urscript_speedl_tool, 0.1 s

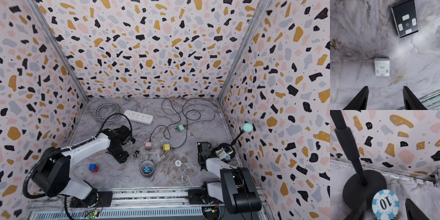R 386 812 337, 90 34 27, 29 -1 -96, 60. L -239 825 328, -1 100 -1, 76 -1 -65, 53. Camera 887, 2 76 65, 100 -3 0

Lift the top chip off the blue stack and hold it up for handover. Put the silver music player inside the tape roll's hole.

speedl(in_tool([0.000, 0.000, 0.000, 0.00, 0.00, 0.00]), a=5) # right
rq_move(95) # right
speedl(in_tool([-0.003, 0.000, -0.003, -0.01, -0.05, -0.02]), a=5) # left
rq_move(117) # left
